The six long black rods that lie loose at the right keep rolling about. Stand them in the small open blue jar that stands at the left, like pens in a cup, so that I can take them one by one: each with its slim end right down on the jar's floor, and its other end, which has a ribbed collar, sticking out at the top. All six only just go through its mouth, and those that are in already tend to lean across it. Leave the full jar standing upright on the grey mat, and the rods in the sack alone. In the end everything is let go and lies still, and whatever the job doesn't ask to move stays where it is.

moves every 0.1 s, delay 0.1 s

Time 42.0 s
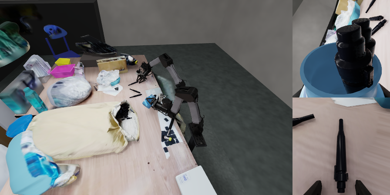C543 R477734569433558454444501583050 L506710465421505561530590532083

R497511502502501499460
R497511502502501499460
R498511502503501498470
R498511503503501498485
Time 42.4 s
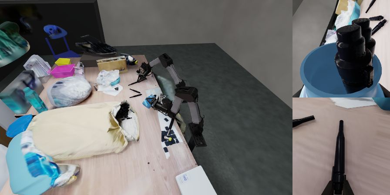C543 R477734568432557453444501583015 L506710465421505561530590532083

R498511503503501498486
R499511502503501498486
R500497502503501497490
R500483501502501497490
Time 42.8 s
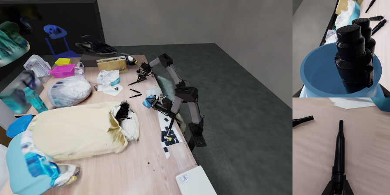C543 R476734569432556454444500583015 L506710465421505561530590532083

R505463496504500496490
R508441492505500496490
R517425482509497495490
R513430484509497498490
